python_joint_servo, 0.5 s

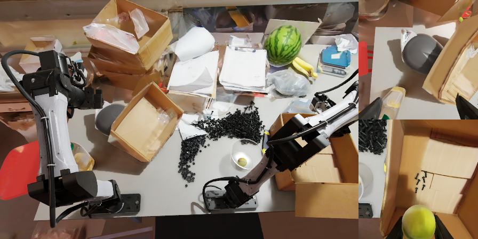R joints -63 106 109 -91 -5 -65, 168 -530 206, 11 1 -99, 4 -100 -1, 36. L joints 13 77 99 -84 6 11, 273 280 312, 48 2 -88, 3 -100 -1, 92. Camera -177 -34 865, 55 0 -83, -3 -100 -2
right.servo_j([-1.107, 1.858, 1.903, -1.586, -0.092, -1.137])
right.gripper.move(0.036)
left.servo_j([0.231, 1.339, 1.725, -1.473, 0.097, 0.189])
left.gripper.move(0.092)

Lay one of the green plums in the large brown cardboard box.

right.servo_j([-1.191, 2.212, 2.066, -1.442, 0.010, -1.555])
right.gripper.move(0.033)
